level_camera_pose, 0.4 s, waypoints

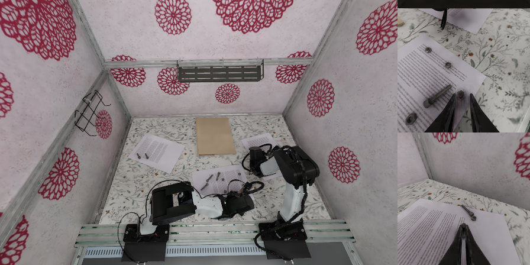R 435 831 500, 83 25 49, 51 0 -86, 7. L 206 856 273, 52 70 50, 72 -4 -69, 25. Camera 880, -1 77 63, 100 1 0
R609708375583525549551500414007 L551714318552570550572496431025

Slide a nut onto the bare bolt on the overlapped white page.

R609708375583525549551500414000 L551716319548571552574499433025
